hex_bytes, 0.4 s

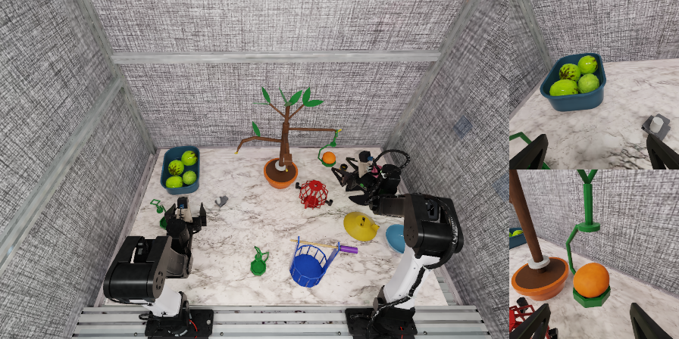R 333 723 625, -59 10 80, 80 -2 59, 79. L -251 778 476, -10 19 98, 99 9 8, 93. Camera 887, -1 77 64, 100 1 0

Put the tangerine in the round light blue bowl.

7F37FA983800800800259800800800800800800000
